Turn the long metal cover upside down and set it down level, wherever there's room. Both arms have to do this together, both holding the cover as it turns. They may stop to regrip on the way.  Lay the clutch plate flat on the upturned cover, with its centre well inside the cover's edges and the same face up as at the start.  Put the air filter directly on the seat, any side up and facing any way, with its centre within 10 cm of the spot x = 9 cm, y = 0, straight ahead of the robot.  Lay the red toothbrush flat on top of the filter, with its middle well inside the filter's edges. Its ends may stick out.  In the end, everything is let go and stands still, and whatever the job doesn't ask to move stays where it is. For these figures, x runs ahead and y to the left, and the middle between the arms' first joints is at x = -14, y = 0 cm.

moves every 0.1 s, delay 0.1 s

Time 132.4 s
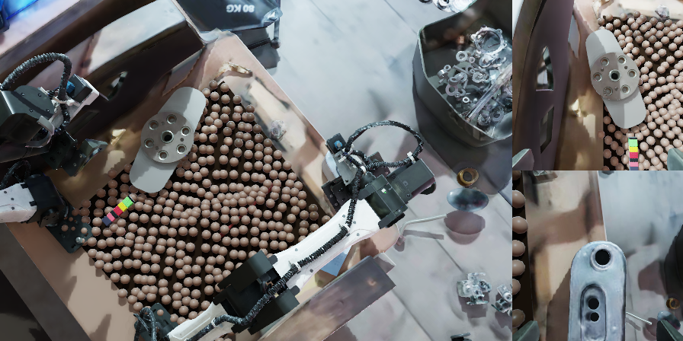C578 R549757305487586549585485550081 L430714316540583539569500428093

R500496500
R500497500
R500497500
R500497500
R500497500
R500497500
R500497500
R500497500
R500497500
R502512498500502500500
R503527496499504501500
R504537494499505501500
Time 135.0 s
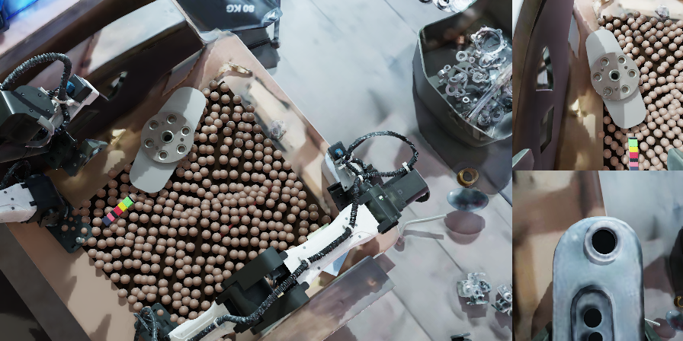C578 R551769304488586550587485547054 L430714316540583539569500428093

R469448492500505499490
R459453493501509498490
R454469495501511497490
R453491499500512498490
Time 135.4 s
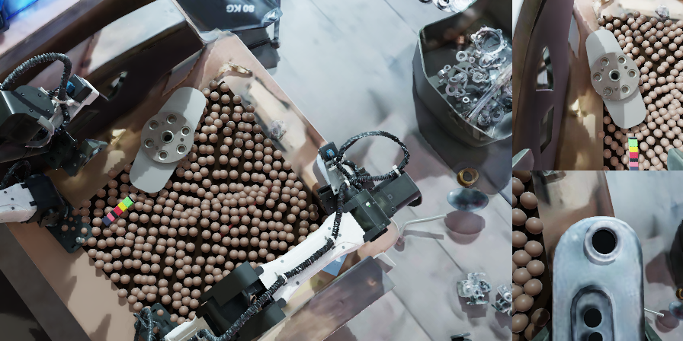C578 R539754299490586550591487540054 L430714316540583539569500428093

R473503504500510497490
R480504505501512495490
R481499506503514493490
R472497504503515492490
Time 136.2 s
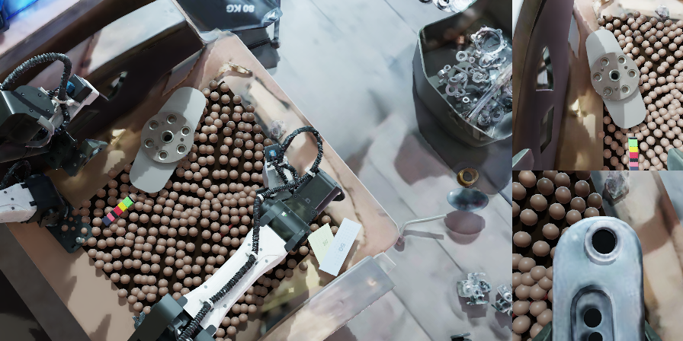C578 R514757296498589546598492520054 L430714316540583539569500428093

R480496507504513493490
R482494508506514492490
R482496508506516492490
R475498504505517492490
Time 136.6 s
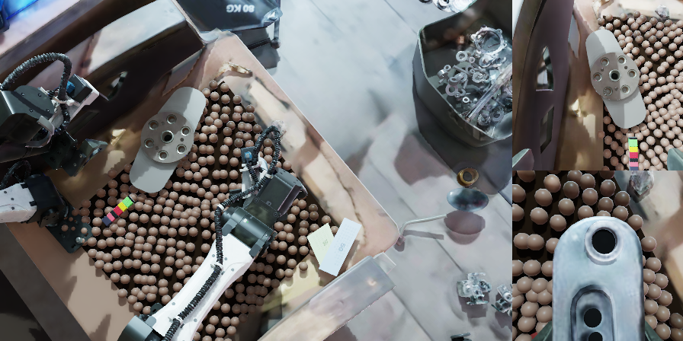C578 R503758295502589545599491512054 L430714316540583539569500428093

R482496507505514493490
R484494508506516492490
R482495508506517492490
R474497505506518492490
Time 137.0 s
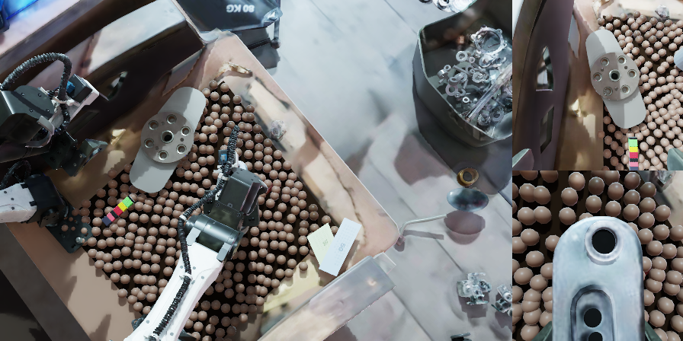C578 R492758294508590543599490502054 L430714316540583539569500428093

R482496507506515493490
R485496506507518493490
R482497505506519493490
R474499502506520493490
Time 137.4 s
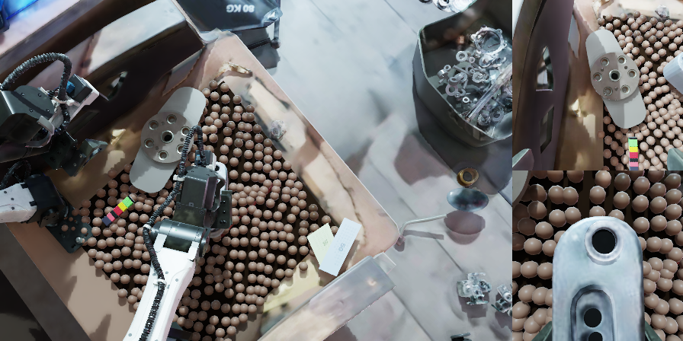C578 R480759293514590542599489492054 L430714316540583539569500428093

R481498503506517494490
R492508500505516494490
R500516500504515493490
R500521500504513493490
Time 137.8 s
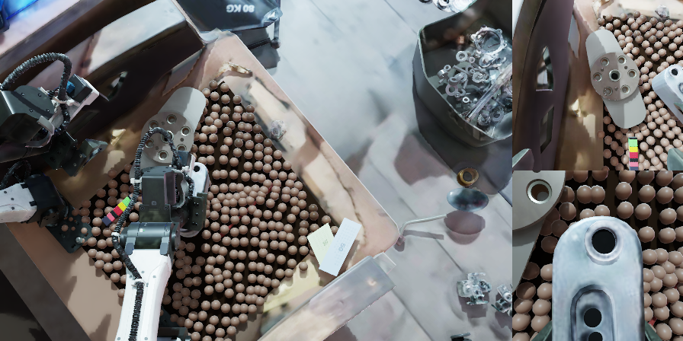C578 R470760292518589541598488482054 L430714316540583539569500428093

R500516507505509493490
R504514512507507494490
R508512514507506493490
R508512514507504493490
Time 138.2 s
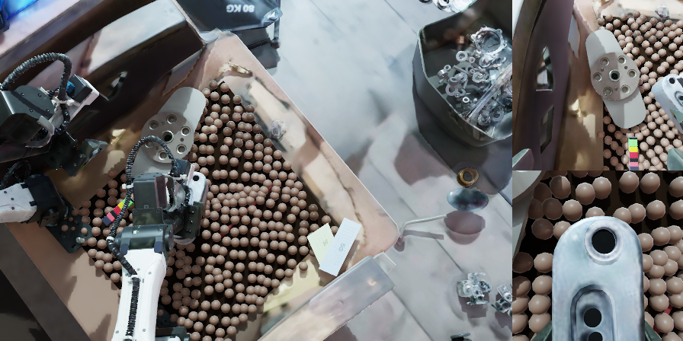C578 R469766290522590538596487475054 L430714316540583539569500428093

R508512513507503493490
R507511513506502493490
R506513510505502494490
R506515508503502494490
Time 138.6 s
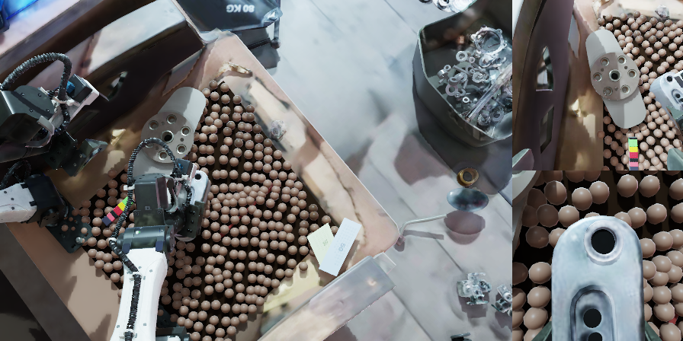C578 R469768292523589540596487473054 L430714316540583539569500428093

R506516505502501494490
R505514503501501494490
R505514501500501494490
R505514500500501494490
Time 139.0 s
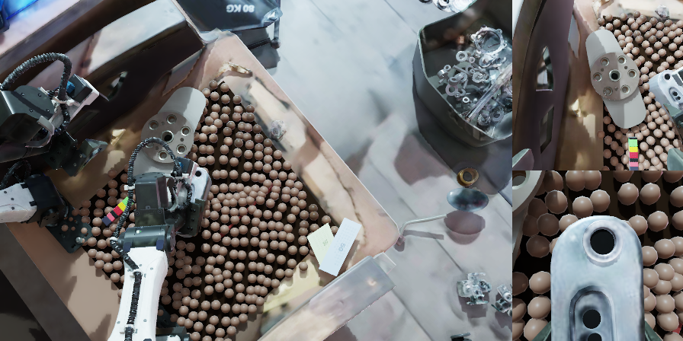C578 R469769293524587542595488472054 L430714316540583539569500428093

R505514500500501494490
R505514500500501494490
R505514500500501494490
R505514500500501494490
R505514500500501494490
R505514500500501494490
R505514500500501494490
R505514500500501494490
R505514500500501494490
R505514500500501494490
R505507500500501494514
R505500500500501494508
R505500500500501494518
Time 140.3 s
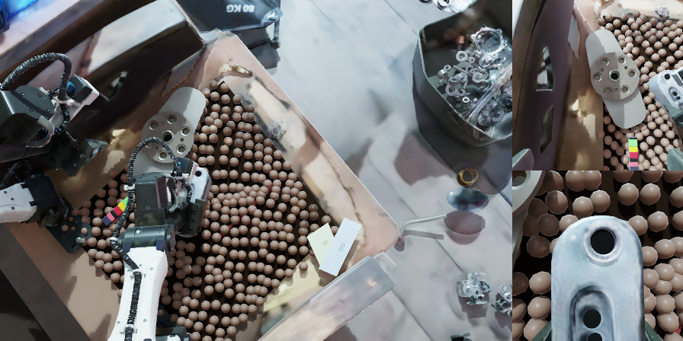C578 R469769293524587543595488472059 L430714316540583539569500428093

R505500500500501494509
R505500501500501494506
R505499502501501494500
R505499503501501495500
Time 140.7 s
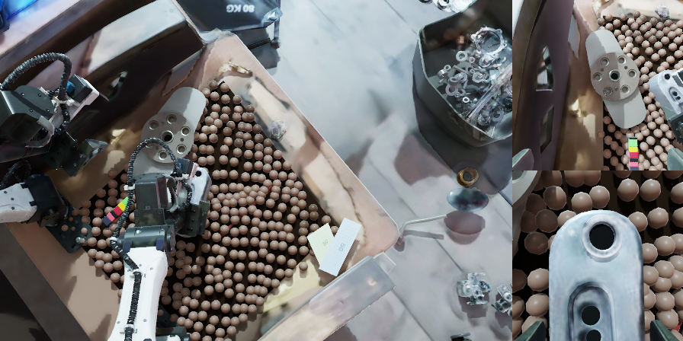C578 R469769292524588541595487473072 L430714316540583539569500428093

R505499503501501495500
R505475504501501495500
R505451504501501495500
R504439516501507498494
R504442523498513501494
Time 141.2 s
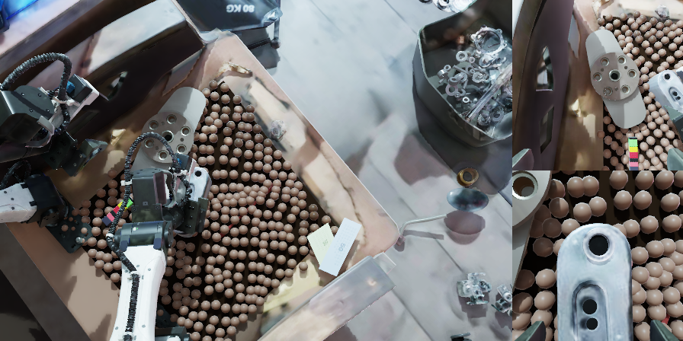C578 R469760295524588542595488472071 L430714316540583539569500428093

R509468519491518505488
R514493513485521507491
R528513498483523509487
R538519490484524510491
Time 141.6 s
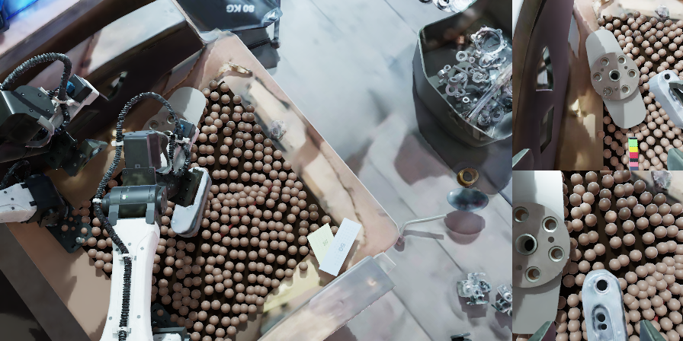C578 R471744304523590538591495458056 L430714316540583539569500428093

R541522482488521509488
R539524480490517507493
R536526480491513506500
R525525485492508504500
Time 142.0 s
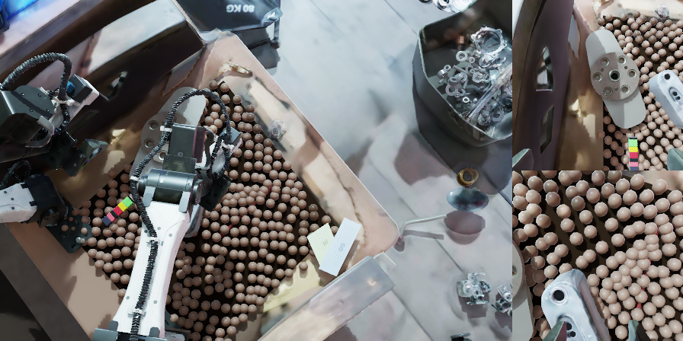C578 R484747300520595526578500438043 L430714316540583539569500428093

R522532485492505503500
R522537484491503502500
R528541482491504502494
R532541485492503501494
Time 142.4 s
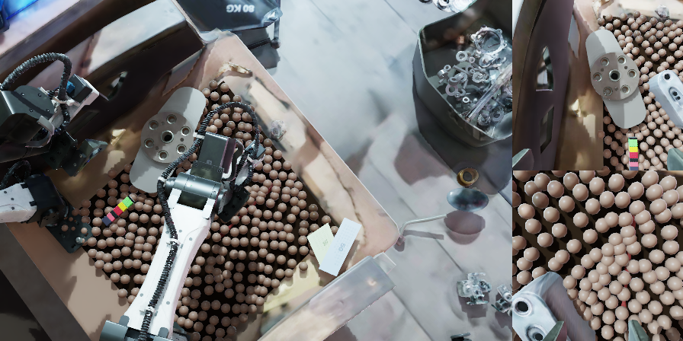C578 R492752294516597519572502430042 L430714316540583539569500428093

R525545492495501499500
R517548498496498498500
R510540502498496497500
R510537504499496497500
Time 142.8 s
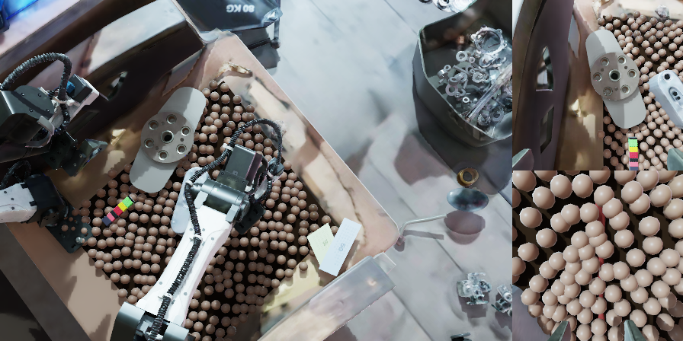C578 R497764288513598512568500427038 L430714316540583539569500428093

R512533504500497496500
R512534502499498496500
R510533501498498496500
R506515503500499497500
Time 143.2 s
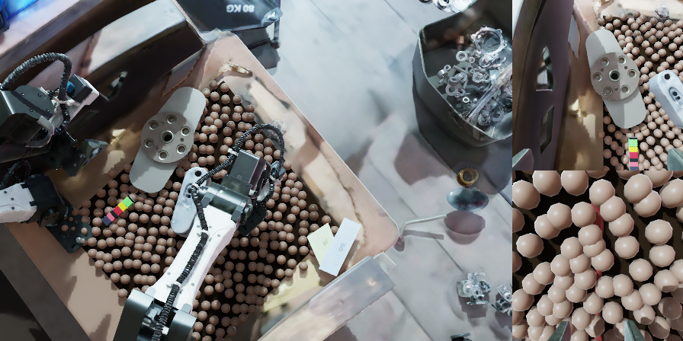C578 R499770288513598512568500427038 L430714316540583539569500428093

R504499503501500499500
R504497503
R505497503
R505498502500500497500
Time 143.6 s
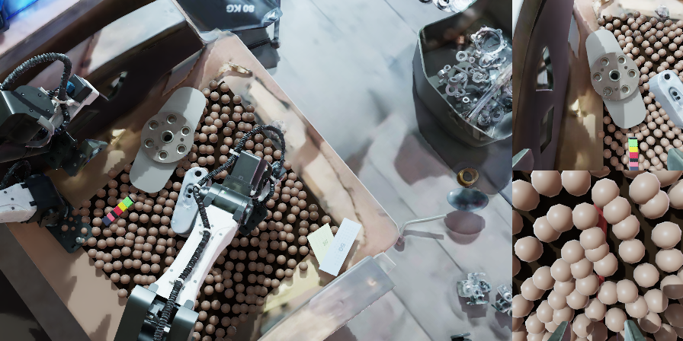C578 R498770290512598514568502427038 L430714316540583539569500428093

R505500500499500497500
R505500500499500497500
R505499500499500497500
R505499500499500497500
R505500500499500497500
R505500500499500497500
R505500500499500497500
R505500500499500497500
R505500500500500497500
R505500500500500497500
R506515502499500495500
R507530503499500494500
R507536502498500494500
R506540500497500494500
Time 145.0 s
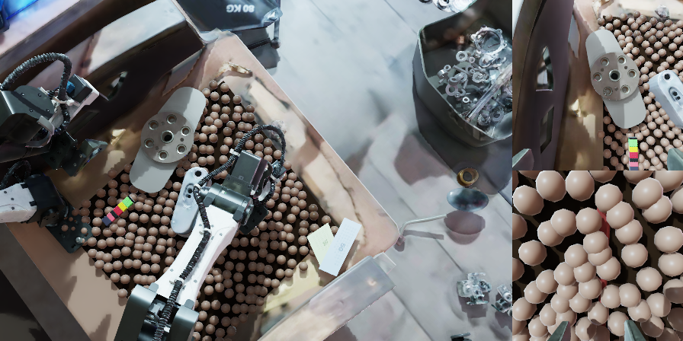C578 R499772290512598515568503427038 L430714316540583539569500428093

R507537500498501494500
R507530501499501494500
R506527501499500494500
R505524501499500495490
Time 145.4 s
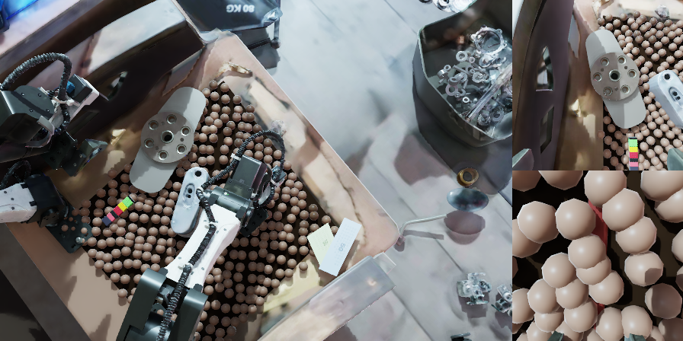C578 R499780289513598514568501426038 L430714316540583539569500428093

R504523499499500495490
R503523497498500496467
R501523495497500497472
R500523494496499497490
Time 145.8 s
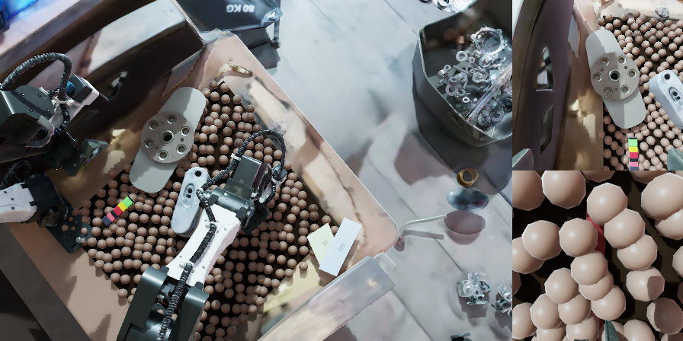C578 R500780291515598516568502426010 L430714316540583539569500428093

R499523493495499497491
R500523493495499498491
R499500492495500498491
R499478493496500499491
R499456493496500499491
R499436496
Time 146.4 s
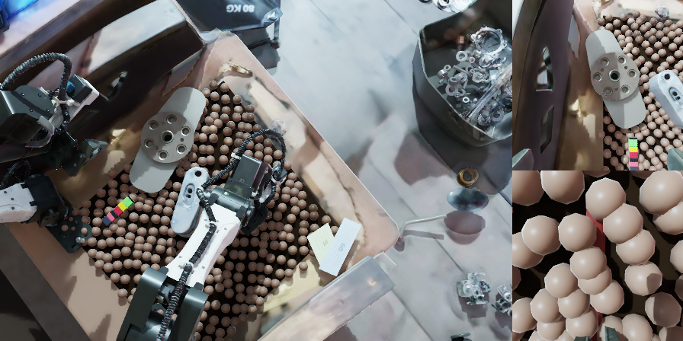C578 R500777291514598515567501426010 L430714316540583539569500428093

R496429496499498499491
R490434491496497501491
R477443487493491501491
R466448487492486501491
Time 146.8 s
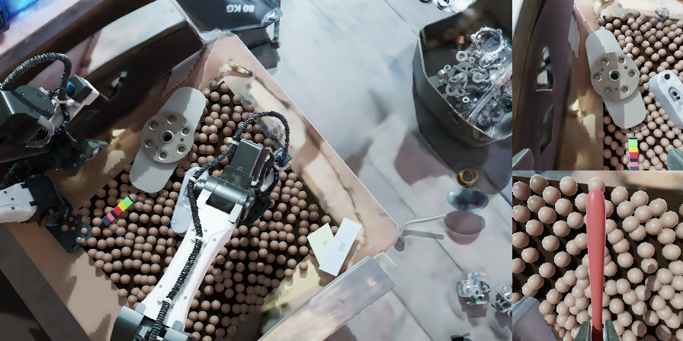C578 R500750294516597520568504427010 L430714316540583539569500428093

R456459488493479500491
R452467489494475500491
R453488491495473499491
R454503494495473498491
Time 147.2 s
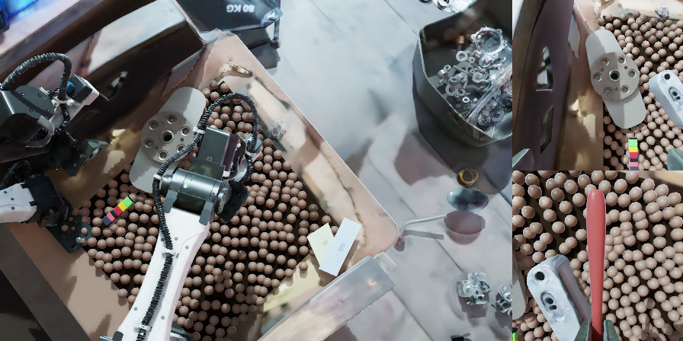C578 R486738293510597521582503443010 L430714316540583539569500428093

R469509496496480498491
R475523496497483498491
R478533497498484498491
R475539500499483497491
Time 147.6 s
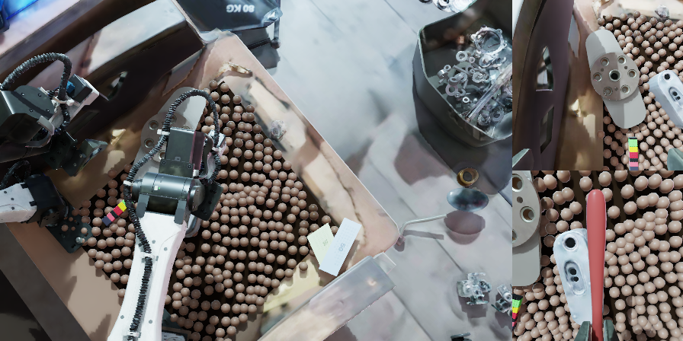C578 R476741291507598518590502457010 L430714316540583539569500428093

R480541511503484496491
R488541517506487496491
R496537518507491496491
R499534518507492495491
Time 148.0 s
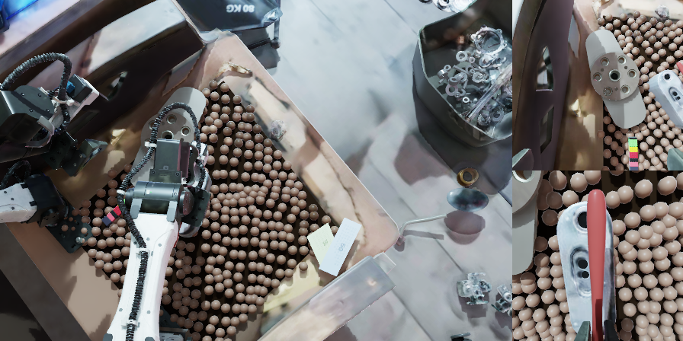C578 R470753289505599515595500468010 L430714316540583539569500428093

R499531518507493495491
R500530516505494495491
R501528514504495495491
R502526513503495495491
